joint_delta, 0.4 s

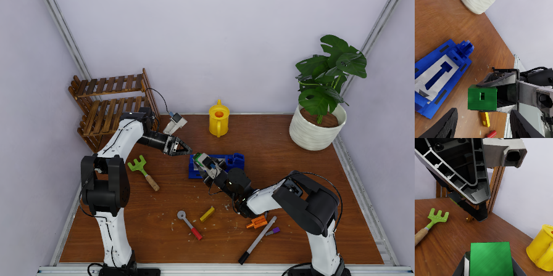R joints 46 117 50 68 3 -17, 367 81 156, 71 70 1, 67 -68 29, 37. L joints -4 116 100 -71 64 36, 386 127 196, -5 -90 -44, -64 -31 70, 61. Camera -108 43 882, 63 1 -78, 0 -100 -1

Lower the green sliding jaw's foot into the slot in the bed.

R498500507517519501463 L500500500500500501501
